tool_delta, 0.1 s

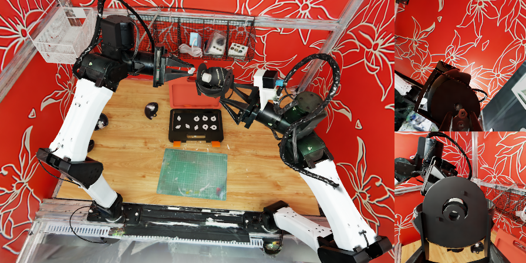R 96 416 382, -86 -8 51, 51 6 86, 59. L -14 384 437, 99 14 -2, 14 -88 46, 16. Camera 897, 2 84 54, 100 -2 0

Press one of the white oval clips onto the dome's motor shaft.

R519492497502507498489 L487513496496501506495
